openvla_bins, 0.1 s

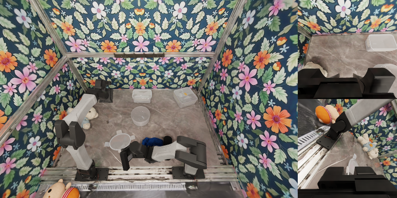R -174 339 793, -90 20 40, -22 -98 0, 4. L -307 22 922, 1 3 100, 100 2 -1, 45. Camera 906, 0 -63 -77

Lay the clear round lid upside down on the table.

128 132 134 129 128 128 0 128 128 128 128 128 128 158
